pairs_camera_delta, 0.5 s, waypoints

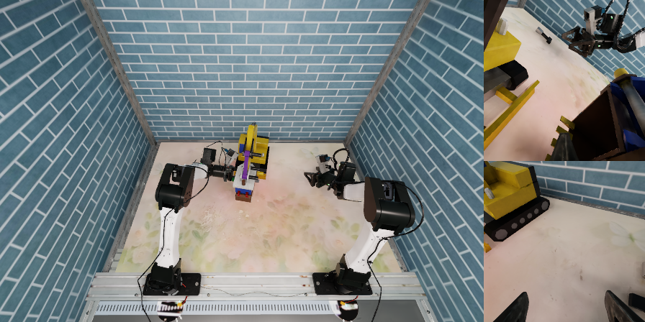R 342 52 992, -46 -31 83, 87 -34 35, 75. L 4 65 970, 98 15 15, 12 20 -97, 0. Camera 874, 1 -64 -77

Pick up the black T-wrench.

R: position x=+80 y=-1 z=+38 rotation rx=+0.4 ry=+13.5 rz=+12.7 grip=+1
